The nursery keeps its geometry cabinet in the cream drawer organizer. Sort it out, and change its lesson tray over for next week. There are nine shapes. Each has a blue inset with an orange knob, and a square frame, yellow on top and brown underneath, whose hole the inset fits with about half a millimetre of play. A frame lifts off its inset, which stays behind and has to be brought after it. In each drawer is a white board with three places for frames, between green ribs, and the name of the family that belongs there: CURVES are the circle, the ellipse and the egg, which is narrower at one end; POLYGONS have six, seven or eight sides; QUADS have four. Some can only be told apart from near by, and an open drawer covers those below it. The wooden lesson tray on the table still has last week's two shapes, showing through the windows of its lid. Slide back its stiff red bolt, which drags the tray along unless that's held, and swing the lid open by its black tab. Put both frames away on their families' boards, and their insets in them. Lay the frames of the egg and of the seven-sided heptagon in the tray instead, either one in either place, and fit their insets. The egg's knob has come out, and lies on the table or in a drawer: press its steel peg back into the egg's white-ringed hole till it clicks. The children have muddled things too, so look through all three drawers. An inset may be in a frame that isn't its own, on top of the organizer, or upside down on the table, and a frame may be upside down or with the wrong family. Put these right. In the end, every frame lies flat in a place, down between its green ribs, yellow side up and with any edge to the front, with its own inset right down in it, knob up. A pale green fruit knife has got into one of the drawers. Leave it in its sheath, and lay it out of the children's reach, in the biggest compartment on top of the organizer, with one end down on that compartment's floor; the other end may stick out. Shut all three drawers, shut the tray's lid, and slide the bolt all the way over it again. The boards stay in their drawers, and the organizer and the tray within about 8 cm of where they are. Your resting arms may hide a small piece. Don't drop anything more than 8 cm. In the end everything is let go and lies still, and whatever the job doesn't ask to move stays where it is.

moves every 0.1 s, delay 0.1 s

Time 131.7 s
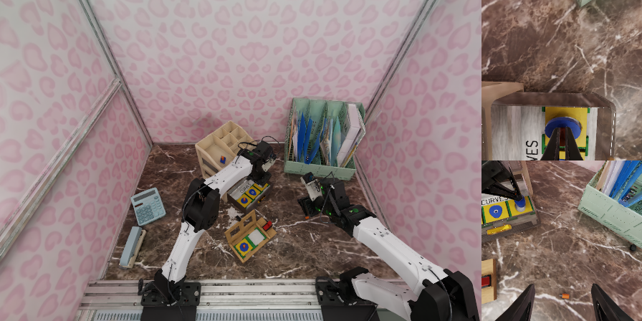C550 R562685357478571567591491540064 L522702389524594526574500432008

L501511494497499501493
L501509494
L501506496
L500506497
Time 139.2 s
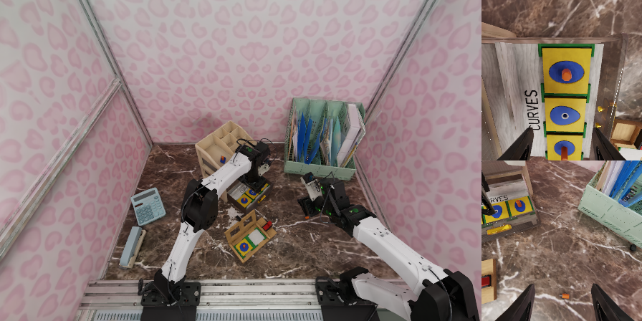C550 R562685357478571567591491540064 L512701378509599509573500431061

L500502500
L500502500
L501502500
L501502500
L501502500
L501502500
L501502500
L501502500
L501502500
L501502500
L501502500
L501502500
hold
L502507499
L503513498499501500500
L503513498
L502514500
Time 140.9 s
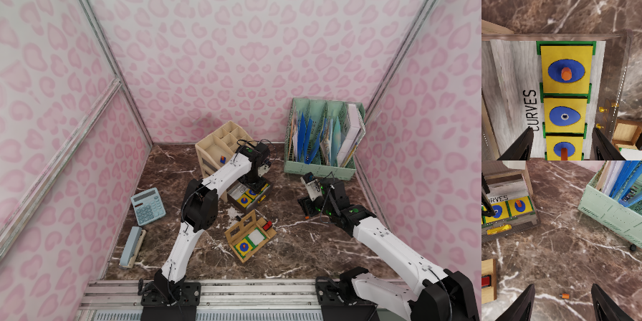C550 R562685357478571567591491540064 L511702377508599508573500431061

L503514501
L502514500
L502514500
L502513501
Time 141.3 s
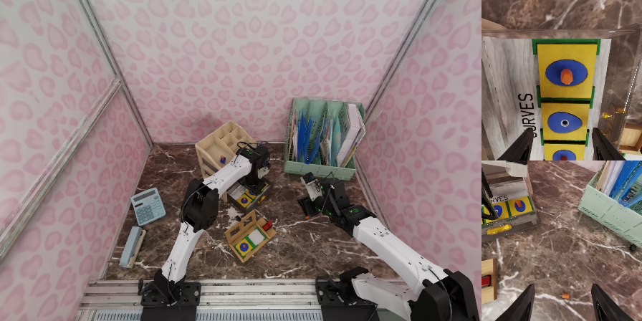C550 R562685357478571567591491540064 L511705377508599508573500431061

L502512501
L502511500
L502511500
L502511500
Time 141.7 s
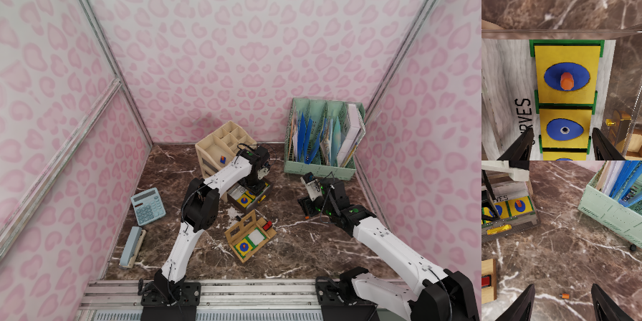C550 R562685357478571567591491540064 L511707377508599508573500431061

L502508500
L502506500
L501506499
L501506499
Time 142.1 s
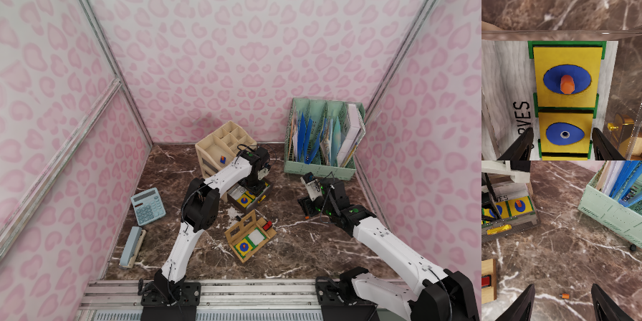C550 R562685357478571567591491540064 L511708378508599509573500431061

L501506498
L501505499
L500505499
L501503499
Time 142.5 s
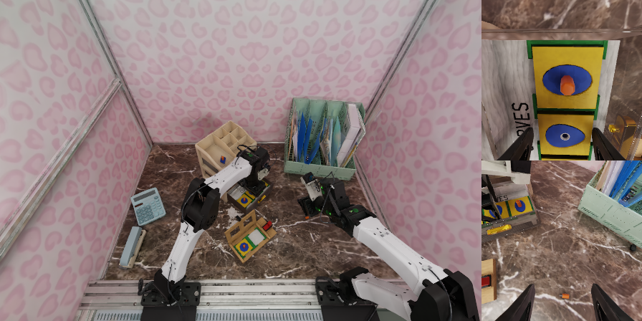C550 R562685357478571567591491540064 L511708378508599508573500431061

L500502499
hold
hold
L501499499500500501478
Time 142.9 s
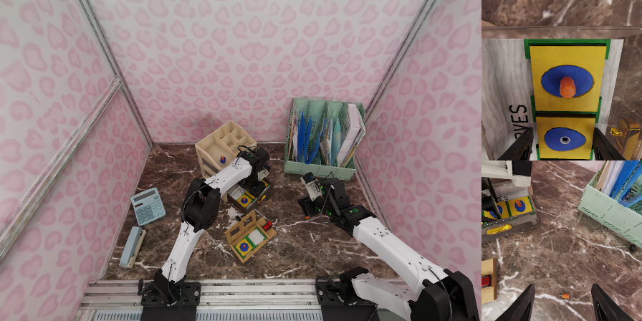C550 R562685357478571567591491540064 L511709377508599508573500431061

L502499499500500500478
L501499499500500500488
L500499500500499500491
L500499500500499500491
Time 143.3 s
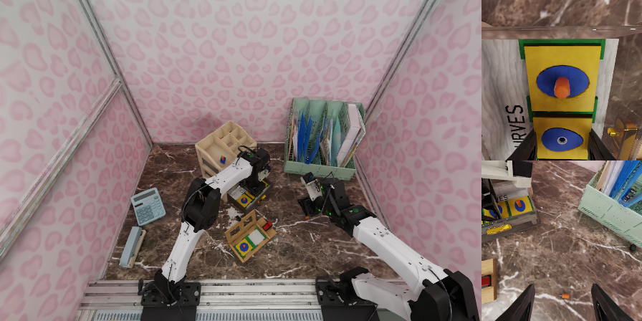C550 R562685357478571567591491540064 L512709377508599508572500431050

L500499500500499500491
L500497500
L500495500501500500490
L500491500501500499490
L500487500502500499490
L500481500503500498490
L500475500504499497490
L500465500504499497490
L500454499504500497490
L501447499504500497490
L502445498504500497490
L502452493504500498490
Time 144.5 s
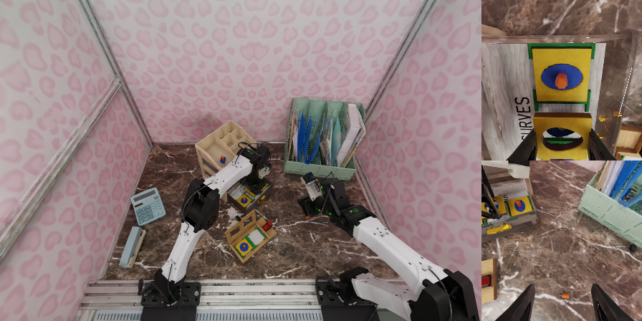C550 R562685357478571567591491540064 L513703378509599509572500431050

L502459487
L505461478
L509456473504500498490
L511452468506500497490
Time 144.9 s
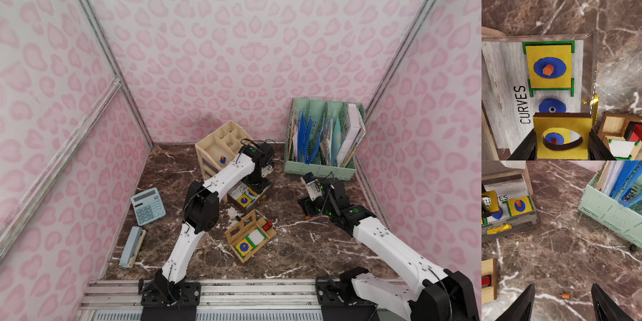C550 R562685357478571567591491540064 L515697373508599508570500429050

L512451464507500496490
L509457462506499497490
L504468474504497497490
L503474473503497497490
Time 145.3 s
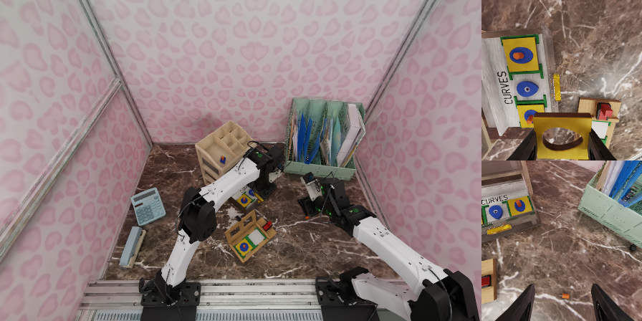C550 R562685357478571567591491540064 L521687361510599512567502426050

L502477470502497497490
L501477472503497497490
L504474468504498495490
L504475465503498494490
